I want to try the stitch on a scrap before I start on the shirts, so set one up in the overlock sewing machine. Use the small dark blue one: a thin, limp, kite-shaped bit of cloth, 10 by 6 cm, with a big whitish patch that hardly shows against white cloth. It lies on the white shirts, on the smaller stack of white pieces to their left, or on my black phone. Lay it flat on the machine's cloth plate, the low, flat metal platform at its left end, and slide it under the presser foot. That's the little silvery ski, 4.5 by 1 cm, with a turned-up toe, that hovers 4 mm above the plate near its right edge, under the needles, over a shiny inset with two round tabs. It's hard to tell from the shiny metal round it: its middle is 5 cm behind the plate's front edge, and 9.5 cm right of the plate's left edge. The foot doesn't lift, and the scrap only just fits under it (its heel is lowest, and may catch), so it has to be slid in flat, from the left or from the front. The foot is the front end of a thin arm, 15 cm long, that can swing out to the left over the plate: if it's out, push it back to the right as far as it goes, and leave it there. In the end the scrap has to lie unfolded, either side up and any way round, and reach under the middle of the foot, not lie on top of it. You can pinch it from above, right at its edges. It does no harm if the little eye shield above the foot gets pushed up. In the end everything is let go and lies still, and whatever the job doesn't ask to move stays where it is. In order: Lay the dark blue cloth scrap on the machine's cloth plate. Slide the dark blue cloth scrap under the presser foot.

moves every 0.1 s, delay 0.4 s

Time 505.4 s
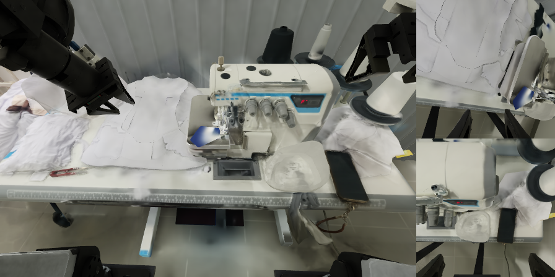C549 R569543320500588547600500499093 L452566333527588540585459533040

L498504498
L500502498
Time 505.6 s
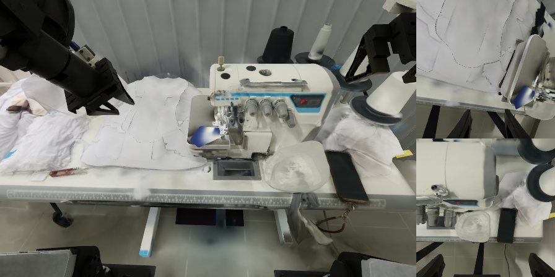C549 R569543320500588547600500499093 L451567332526588539585460533040

hold
hold
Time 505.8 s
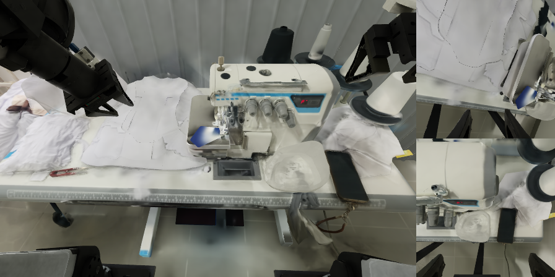C549 R569543320500588547600500499093 L451567332526589538585461534040

hold
hold
